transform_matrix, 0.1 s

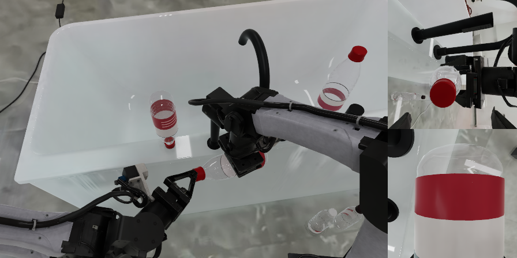R 248 -63 649, 8 -1 -100, -86 -51 -6, 57. L 150 54 720, 83 -49 -28, 12 -34 93, 74. Camera -84 -4 1285, 56 8 -83, 9 -100 -4
right matrix: 0.505 -0.859 0.077 0.248 -0.861 -0.508 -0.013 -0.063 0.050 -0.060 -0.997 0.649; gripper: 0.057
left matrix: 0.551 0.119 0.826 0.150 0.805 -0.340 -0.487 0.054 0.223 0.933 -0.283 0.720; gripper: 0.074

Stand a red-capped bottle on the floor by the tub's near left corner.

right gripper: 0.047
left matrix: 0.580 0.111 0.807 0.166 0.776 -0.377 -0.506 0.041 0.249 0.919 -0.305 0.705; gripper: 0.073
